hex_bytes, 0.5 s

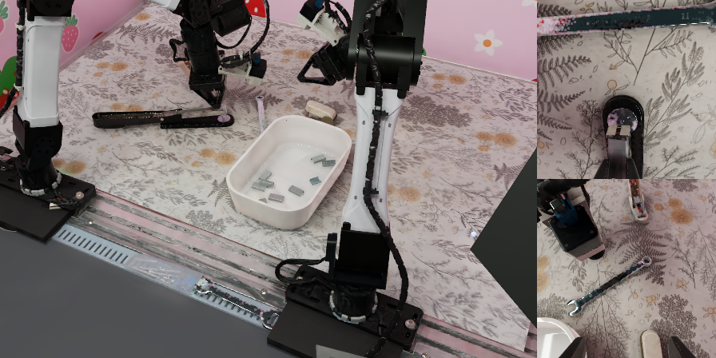R 73 654 1002, -69 64 35, 50 5 87, 57. L -120 738 1020, 12 99 8, -1 9 -100, 12. Camera 795, -1 69 73, 100 2 0

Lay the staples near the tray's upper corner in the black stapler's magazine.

8008008008008008006577FF7FF7FE8157F5807B78
